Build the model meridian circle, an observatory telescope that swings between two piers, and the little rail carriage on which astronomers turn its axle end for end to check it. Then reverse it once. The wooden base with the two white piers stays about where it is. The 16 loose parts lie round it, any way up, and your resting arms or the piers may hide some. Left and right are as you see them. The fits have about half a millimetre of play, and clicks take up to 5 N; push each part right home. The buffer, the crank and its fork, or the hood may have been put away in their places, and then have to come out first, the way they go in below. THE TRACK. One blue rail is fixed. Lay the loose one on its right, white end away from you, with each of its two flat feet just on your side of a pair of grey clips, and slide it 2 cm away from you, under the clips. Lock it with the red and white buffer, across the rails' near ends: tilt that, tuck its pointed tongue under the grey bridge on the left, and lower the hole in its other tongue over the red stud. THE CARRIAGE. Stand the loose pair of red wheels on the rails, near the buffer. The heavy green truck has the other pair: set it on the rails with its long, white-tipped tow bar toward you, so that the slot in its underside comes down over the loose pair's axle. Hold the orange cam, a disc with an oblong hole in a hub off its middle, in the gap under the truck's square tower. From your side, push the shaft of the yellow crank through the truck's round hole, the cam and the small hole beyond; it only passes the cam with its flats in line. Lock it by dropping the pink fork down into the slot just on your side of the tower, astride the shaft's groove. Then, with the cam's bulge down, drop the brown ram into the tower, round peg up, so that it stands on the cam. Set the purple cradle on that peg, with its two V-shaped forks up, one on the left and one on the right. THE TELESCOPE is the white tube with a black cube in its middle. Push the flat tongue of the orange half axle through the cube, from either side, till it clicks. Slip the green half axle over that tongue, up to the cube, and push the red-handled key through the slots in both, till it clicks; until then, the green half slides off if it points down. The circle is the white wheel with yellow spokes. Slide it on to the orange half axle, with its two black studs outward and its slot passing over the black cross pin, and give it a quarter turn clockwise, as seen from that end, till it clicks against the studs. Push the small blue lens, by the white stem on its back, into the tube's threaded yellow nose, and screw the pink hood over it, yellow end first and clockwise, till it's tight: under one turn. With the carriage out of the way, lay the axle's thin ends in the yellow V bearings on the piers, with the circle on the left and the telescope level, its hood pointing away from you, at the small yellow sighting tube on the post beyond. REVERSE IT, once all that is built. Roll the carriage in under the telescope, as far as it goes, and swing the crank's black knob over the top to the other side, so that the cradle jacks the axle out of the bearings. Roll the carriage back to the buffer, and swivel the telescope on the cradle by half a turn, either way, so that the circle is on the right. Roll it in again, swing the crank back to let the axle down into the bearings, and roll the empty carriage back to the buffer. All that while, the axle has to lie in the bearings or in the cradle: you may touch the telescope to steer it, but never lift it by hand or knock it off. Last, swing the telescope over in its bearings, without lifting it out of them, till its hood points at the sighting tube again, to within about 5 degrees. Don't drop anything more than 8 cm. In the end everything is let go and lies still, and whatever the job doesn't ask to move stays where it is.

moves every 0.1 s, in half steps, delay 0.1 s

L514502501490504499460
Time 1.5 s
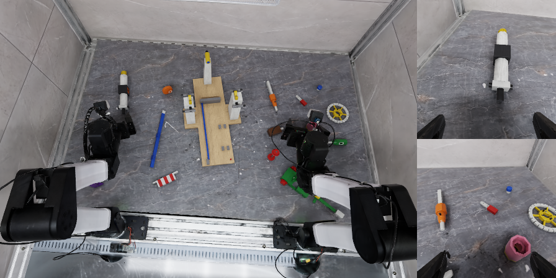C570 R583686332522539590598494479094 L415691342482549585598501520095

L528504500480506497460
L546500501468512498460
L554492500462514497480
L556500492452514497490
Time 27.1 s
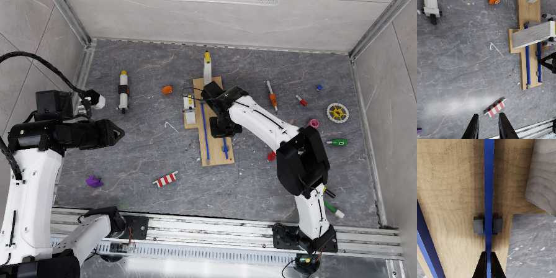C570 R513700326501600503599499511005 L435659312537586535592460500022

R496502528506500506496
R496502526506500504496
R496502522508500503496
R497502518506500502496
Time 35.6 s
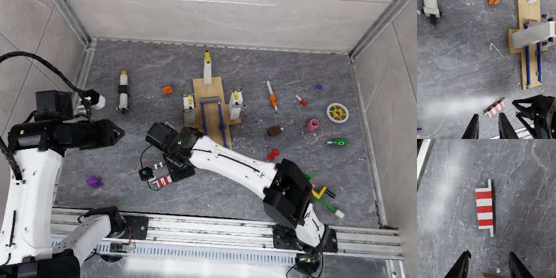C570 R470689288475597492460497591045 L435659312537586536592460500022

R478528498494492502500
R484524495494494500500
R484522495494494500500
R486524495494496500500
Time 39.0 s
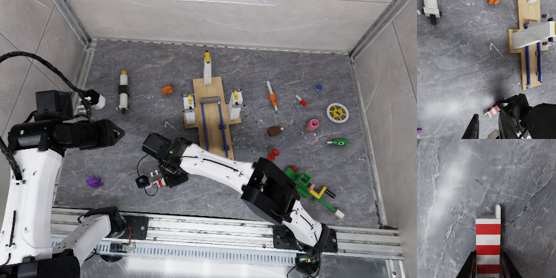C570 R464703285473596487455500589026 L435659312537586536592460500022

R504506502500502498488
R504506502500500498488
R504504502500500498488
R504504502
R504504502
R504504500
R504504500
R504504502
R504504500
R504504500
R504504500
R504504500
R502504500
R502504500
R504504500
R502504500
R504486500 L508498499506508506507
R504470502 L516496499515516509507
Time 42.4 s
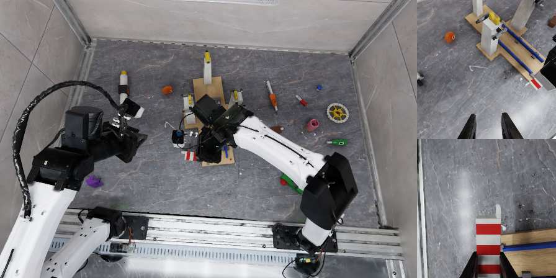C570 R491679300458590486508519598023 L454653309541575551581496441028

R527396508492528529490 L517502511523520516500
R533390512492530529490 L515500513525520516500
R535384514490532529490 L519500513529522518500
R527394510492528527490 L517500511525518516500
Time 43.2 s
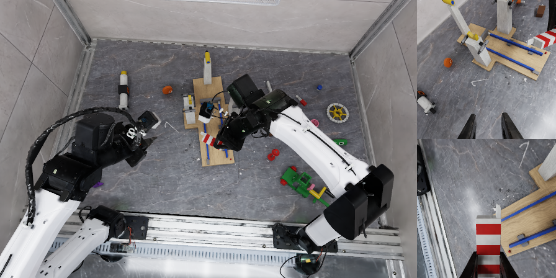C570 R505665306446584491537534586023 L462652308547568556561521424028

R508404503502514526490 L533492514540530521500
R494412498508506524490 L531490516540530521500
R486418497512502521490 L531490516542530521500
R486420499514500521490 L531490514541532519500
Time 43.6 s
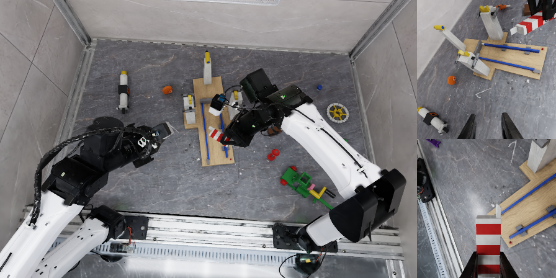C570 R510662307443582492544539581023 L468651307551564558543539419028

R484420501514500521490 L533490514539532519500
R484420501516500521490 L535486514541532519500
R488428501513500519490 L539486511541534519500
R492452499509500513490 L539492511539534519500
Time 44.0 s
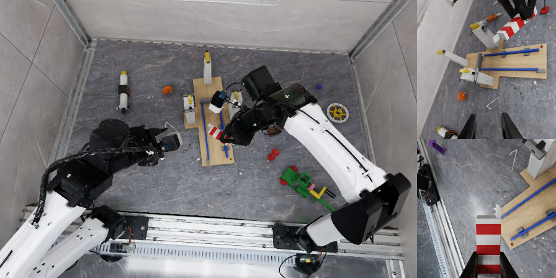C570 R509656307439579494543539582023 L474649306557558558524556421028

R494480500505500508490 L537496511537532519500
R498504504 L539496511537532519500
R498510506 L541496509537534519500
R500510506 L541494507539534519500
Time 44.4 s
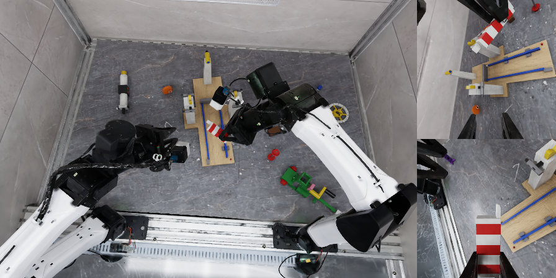C570 R508651307435576497541538583023 L479648305562554557503571429028

R500510504 L542494505539536517500
R502510504 L544492503539536517500
R502512502 L544494503537536517500
R502512500 L546496503537538517500
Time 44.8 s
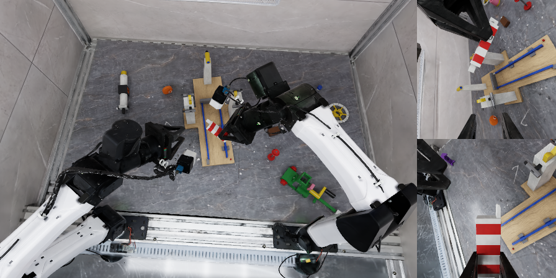C570 R507650307435576498541538583023 L484647305567551555484581444028

R502510500 L544492503537536515500
R502506500 L542486503535534514500
R500504502 L536482503529528508500
R500504502 L532478506526524506500
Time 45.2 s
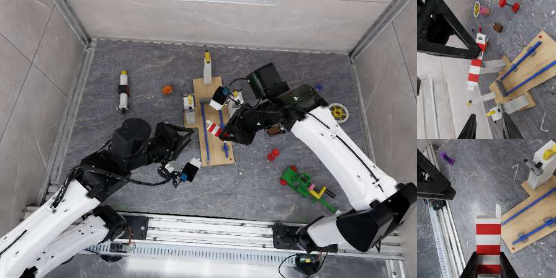C570 R508651307435576497541538583023 L489649304571551550467585460028

R500504502 L530474506524522502500
L530472506524522502500
L526476504520516501500
L526478504518516501500
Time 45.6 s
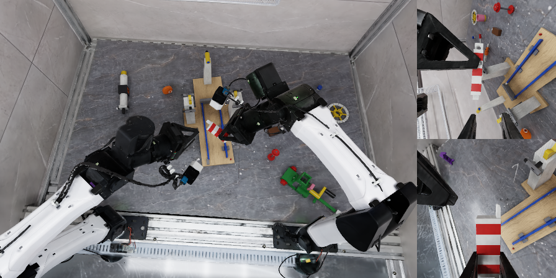C570 R508652307435576497541538583023 L492649304573550547459587472028

L528478504518516501500
L523480506514512499500
L519480507512508497500
L514482505508504495500
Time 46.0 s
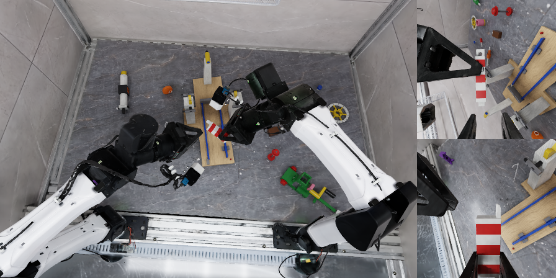C570 R508652307435576497541538583023 L494648303575549545454587480028

L513482507506502494500
L513482507504502494500
L513482507504500494500
L510486505504500496500
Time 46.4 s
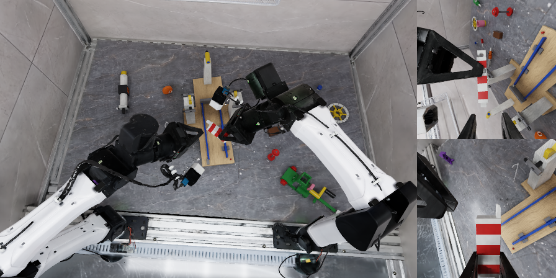C570 R508652307435576497541538583023 L494648304575549544454587482028

L506490504
L502496504
hold
hold
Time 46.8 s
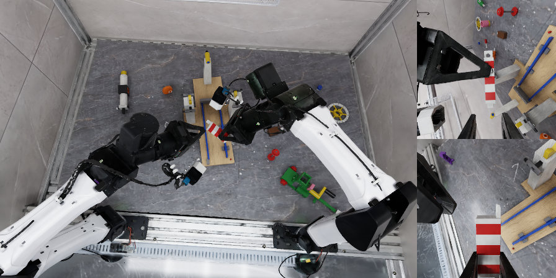C570 R508652307435576497541538583023 L496646304576546545456588484028

hold
hold
L513510507
L523518514
L523518514
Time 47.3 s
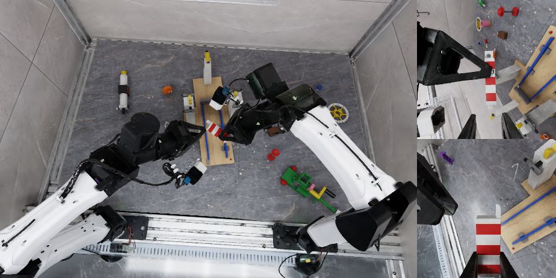C570 R508652307435576497541538583023 L497647304577547544456588484028

L521516517
L517510515502496496500
L519510515
L515514513
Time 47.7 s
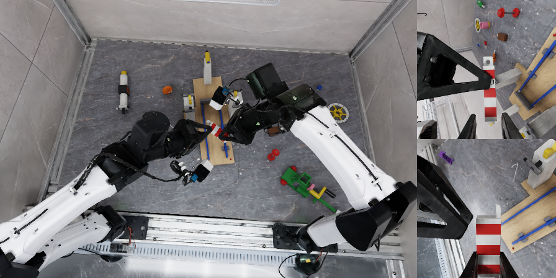C570 R508652308436576497541538583023 L501649306577547544456588483028

L509514509
L507514508
L509516507
L509518507
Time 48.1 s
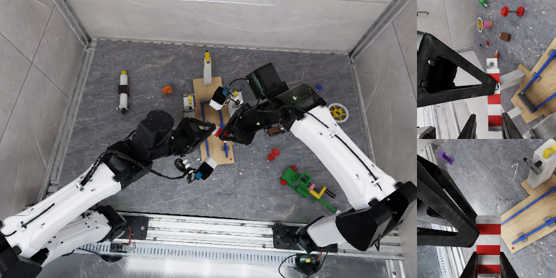C570 R508652308436576497541538583023 L503650308578545544457589484028

L507518508
L505514508
L502512506
L500510504
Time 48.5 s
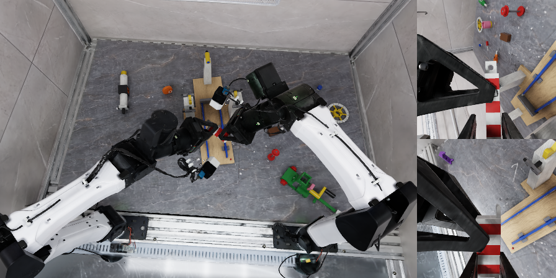C570 R508652308436576497541538583023 L505651308577545544457589483028

L498508502
L496508502
L496508500498496502472
L496508500498496502472
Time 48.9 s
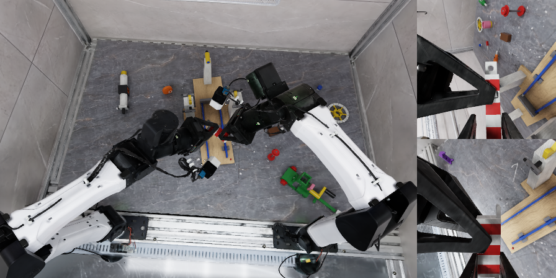C570 R508652308436576497541538583023 L505652309577546544457589483021

L500502500500498500488
L500502500500498500488
L500502500500498500488
hold
hold
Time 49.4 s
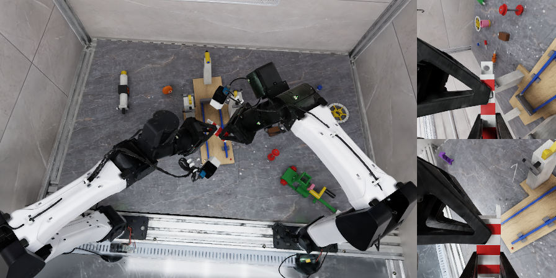C570 R508652308436576497541538583023 L505652309576547545457588482013

hold
hold
R500502498500500500514
R500502500500500500510
R500502500500500500507
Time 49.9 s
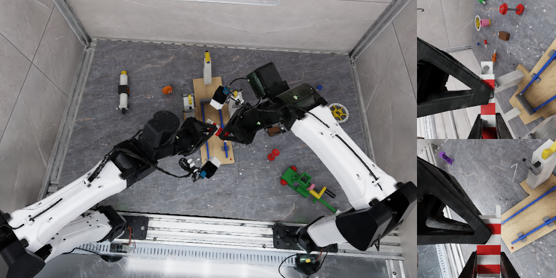C570 R508652308436576497541538583029 L505652309576546545457589482013

L496506500
L496508498
L496506498
L496506498
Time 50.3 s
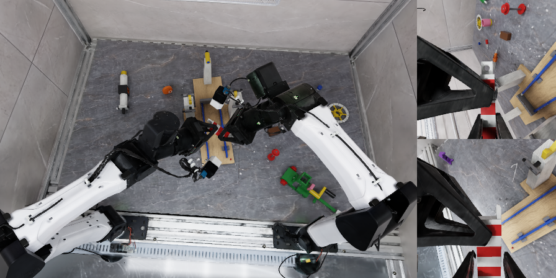C570 R508652308436576497541538583033 L505652309576546546458589482013

L498504498
L498504496
L500502496
L500502496
L500502496
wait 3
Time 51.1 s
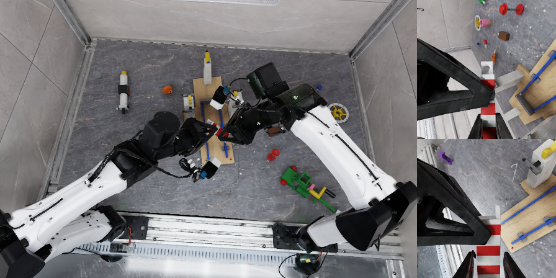C570 R508652308436576497541538583033 L505652309576546545457588482013

hold
R510488499
R520478501
R540466499500502498500
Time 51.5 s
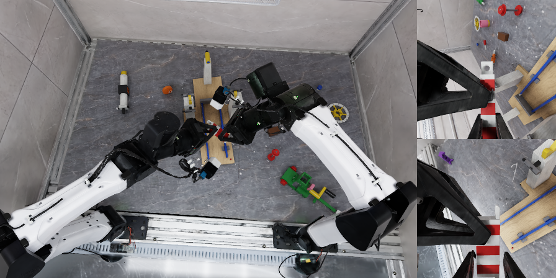C570 R508652308436577497541538583033 L505653308576547545456588482014

R558454500502506498500
R576460497504516498500
R592470494504524496500
R587480486506526494500
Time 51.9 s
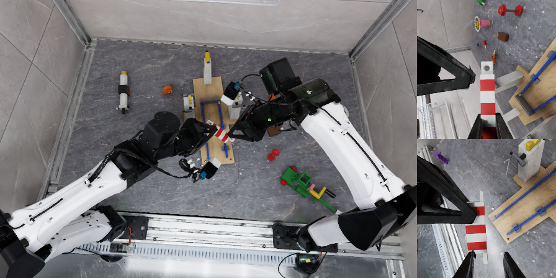C570 R516649309437577500547538579033 L505653308576547545456588482014

R587494484503528492500 L500506500494496498490
R587504486499530492500 L500514500488492499490
R584508492499532492500 L500518500482488497490
R586506494501534492500 L502530500474484498490
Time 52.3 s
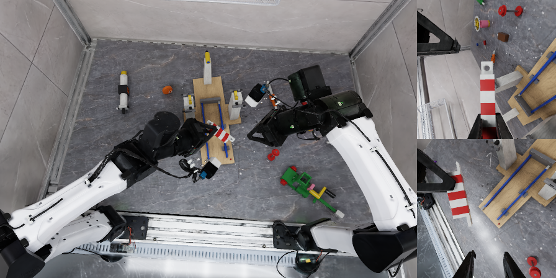C570 R530649308440579510559536572033 L505653308576547545457588480014

R586506492503534492500 L504540498468480498490
R580504494504532494500 L504544498468480500490
R582506494506534494500 L502550500466478500490
R584510492506534494500 L502550502464476501490
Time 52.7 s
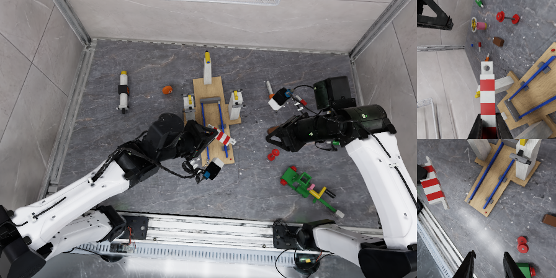C570 R544652306445581519572534560033 L506656307575551542460586467014

R576510491503532492500 L502548502466476500490
R578506491503532492500 L502550500464476501490
R580508492503532492500 L502550500464476501490
R578510491503532492500 L502546502468478500490
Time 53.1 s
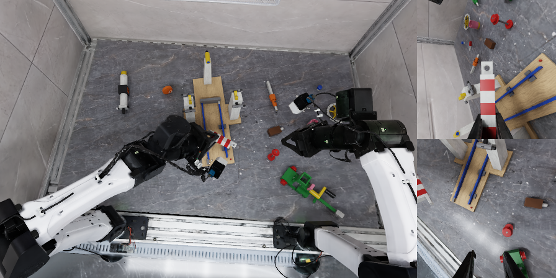C570 R556654305452583529582532547033 L507661306572557540464579450014

R580510490503532492500 L504550500464476501490
R582510490503532492500 L506552496460474501490
R562506494503524492500 L504544498466478500490
R552504494503518492500 L504544498464476501490
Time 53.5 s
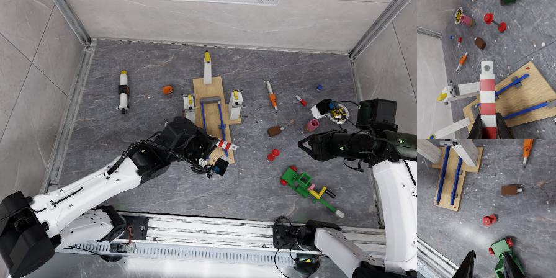C570 R569657303460584537591530530033 L507668305569563535469569435014

R544502495505514492500 L506544498462474499490
R534500496506512494500 L508552495456472499490
R522498496504506494500 L511554491454472499490
R508494499504500496500 L511552489452472497490
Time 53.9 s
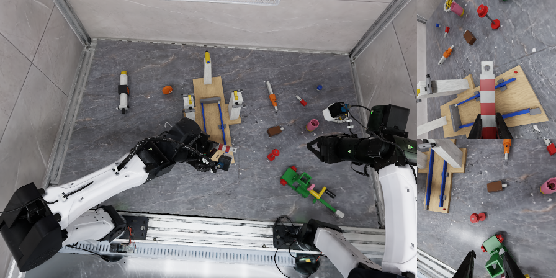C570 R575658302465585540593528522033 L507675304565570531478556420014

R506494500 L515548489452472497490
R506494500 L515546489452472495490
R506494500 L513546491452472495490
R506494500 L511548489452472497490
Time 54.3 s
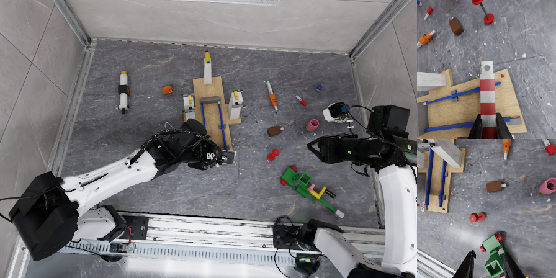C570 R575658302465585540593527523033 L509682302562576523489537408014

R504494500 L511548489452472497490
R502494500 L513546489454474497490
R502494500 L511540491460476497490
R500496500 L510526497470482496490
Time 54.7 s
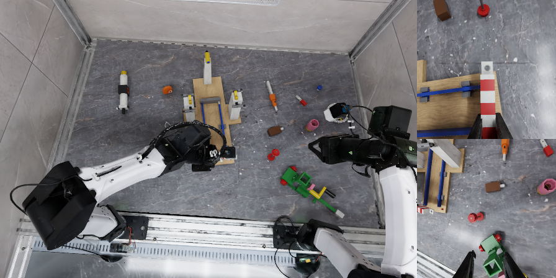C570 R576658302466585541594526523033 L510690300560579513500515401014

L508520501480486497490
L508518505484488497490
L508522505488490497490
L506520506490492499490
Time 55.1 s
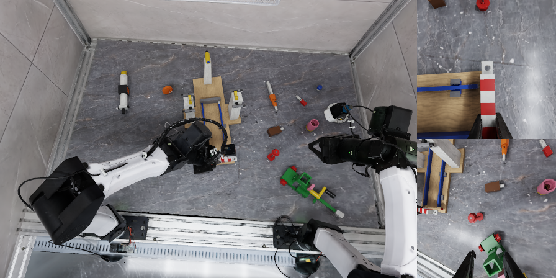C570 R576658302466585541594526523033 L510693299560580508507505400014

L505520508494494498490
L502524506496496500490
L502530506
L500530504
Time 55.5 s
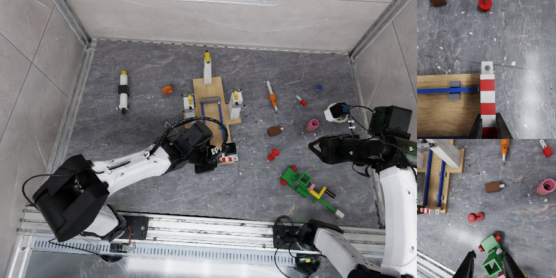C570 R576658302466585541594526523033 L511694299560579508509503400014

L496526502
L494522498
L494522498
L494522498494498502490
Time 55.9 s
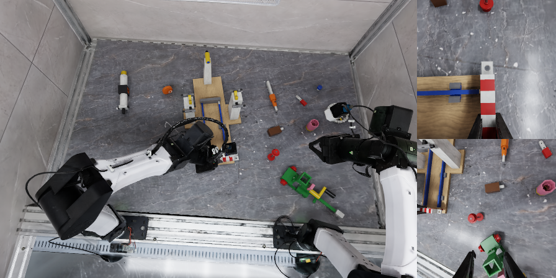C570 R576657302467585541594526523033 L512695300561579508509503400014

L494520498
L494518498
L496512500
L498506500
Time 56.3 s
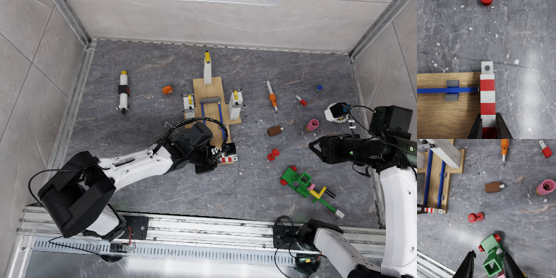C570 R576658302466585541594526523033 L511697299560580507510501400014

hold
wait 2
L498504500
L496508502
L496512500498500502490
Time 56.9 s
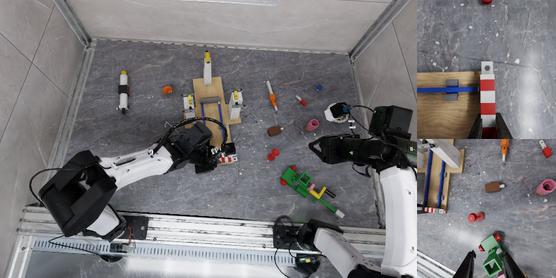C570 R576658302466585541594526523033 L511697300560580507510501400014

L496514500
L498508500
L498504500
L498506500
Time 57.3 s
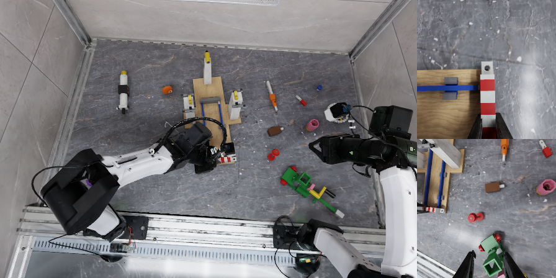C570 R576658302466585541594526523033 L511699300560580506510500401014

L498506498
L498506498
L498506498
L498506498
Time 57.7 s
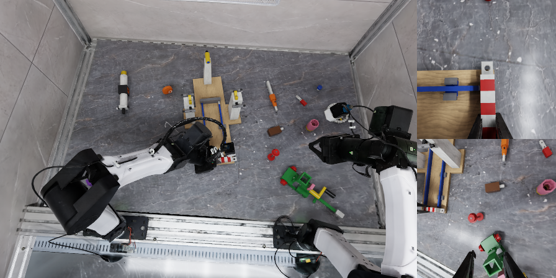C570 R576658302466585541594526523033 L511699300560580506510500401014

L498506498
L496506498
L498504498
L498504498
L498504498
L498504498
L496504502
L494504506
L494504506
L494504506
L490504507
L486504505
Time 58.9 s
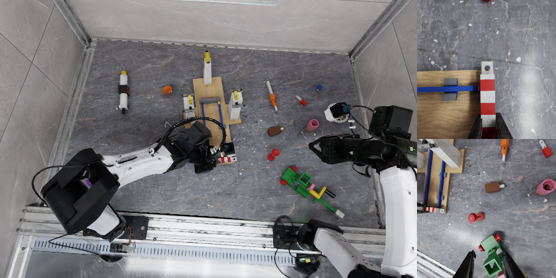C570 R576658302466585541594526523033 L511698300561579505509500400014

L482504505
L478506504500496506490
L474506504500496506490
L470506502501496508490
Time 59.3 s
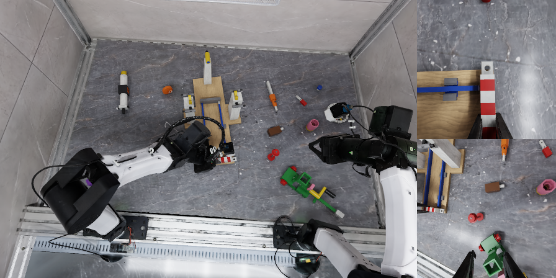C570 R576658302466585541594526523033 L511698300561579505508499400014

L470506502501496508490
L472506502501494508490
L472506502501494510490
L472508502501494510490
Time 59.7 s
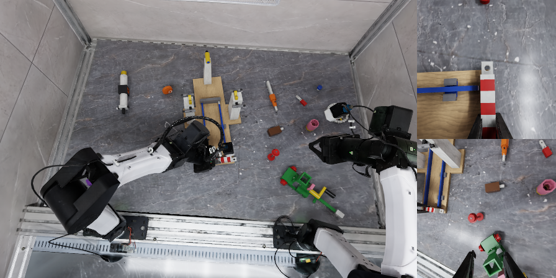C570 R576658302466585541594526523033 L511698300563578504507499400014

L472510500499494516490
L474512498499494520490
L474514498498494524490
L474516496496494528490
L475518494496494530490
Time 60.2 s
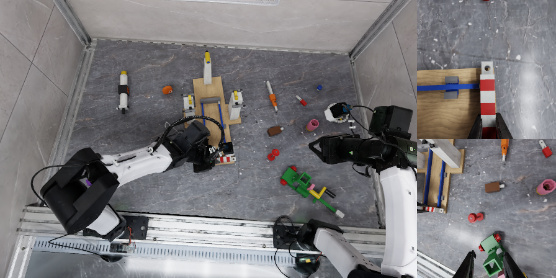C570 R576658302466585541594526523033 L510699300560580505508500400014

L475520492494496532490
L475520492494496526490
L475522492494496523490
L475524492495496520490
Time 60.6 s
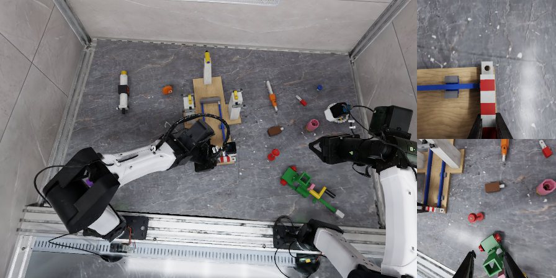C570 R576658302466585541594526523033 L510698300555583504508500400014

L475524492495496520490
L475522492495496520490
L475524492495496518490
L475524492495496518490
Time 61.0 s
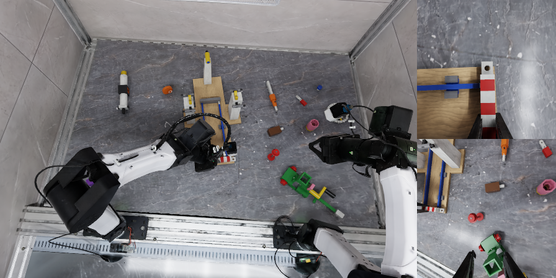C570 R576658302466585541594526523033 L510698300554584504508500400014

L475524492495496516490
L477522494497496514490
L477522494497496512490
L477522494497496512490
